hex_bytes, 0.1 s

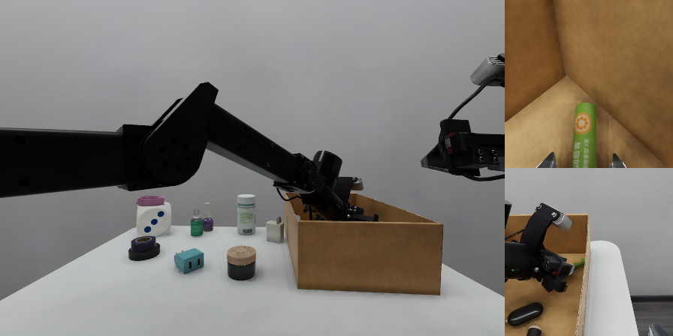R 281 4 276, 0 24 97, 100 4 -1, 83. L 243 167 520, 64 57 52, 64 -2 -77, 26. Camera 194, 0 3 100, 100 1 0

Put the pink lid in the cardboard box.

80080080080080080000081A8027FD7FF80F7FFAA8
